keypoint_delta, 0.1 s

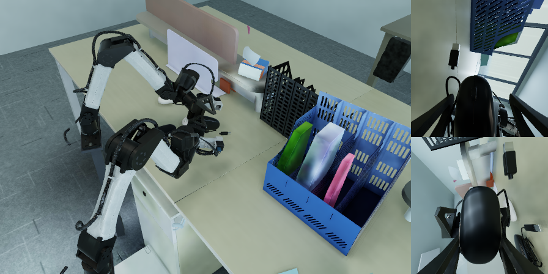R -23 778 943, 25 4 97, -23 97 2, 60. L 16 777 959, 61 22 -76, 24 -97 -8, 93. Camera 911, 0 67 75, 100 0 0

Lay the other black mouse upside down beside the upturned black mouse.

R500495500490535500510457500 L498501503503496501498505501
